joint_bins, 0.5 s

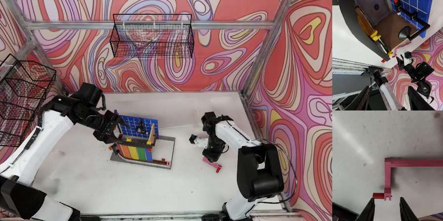R joints 10 95 64 -65 6 -45, 259 -278 69, -7 -11 -99, 82 -57 0, 33. L joints -20 88 93 -76 35 -74, 268 101 270, 6 -63 -77, 73 -50 47, 54. Camera -120 -59 872, 64 -1 -77, -1 -100 0

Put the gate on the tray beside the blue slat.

126 135 111 152 128 126 103 128 128 128 128 128 128 160
